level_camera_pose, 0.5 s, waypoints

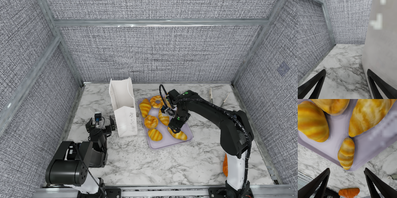R 160 788 442, -1 100 0, 59 0 81, 81. L -262 746 464, -21 14 97, 98 8 20, 93. Camera 880, 0 78 63, 100 0 0
R540697360499600500559500581081 L434687366479514597598508520093

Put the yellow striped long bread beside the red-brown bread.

R540713359499600500560501580081
